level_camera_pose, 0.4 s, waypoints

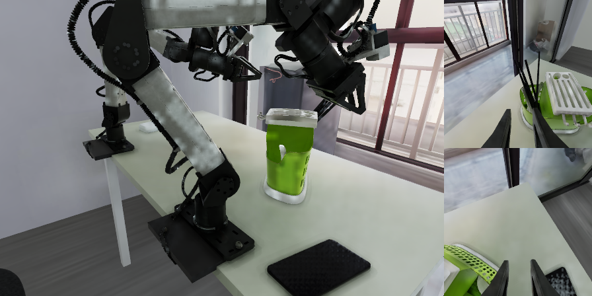R 259 119 534, 69 72 14, 20 0 -98, 25. L 102 91 826, 95 25 -21, -22 2 -97, 25. Camera 362, 0 36 93, 100 0 0
R565530384569572514520500402025 L526523457595525479478502403025

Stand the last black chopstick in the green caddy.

R565530384569571514520500402025 L523527461594532486485501401026
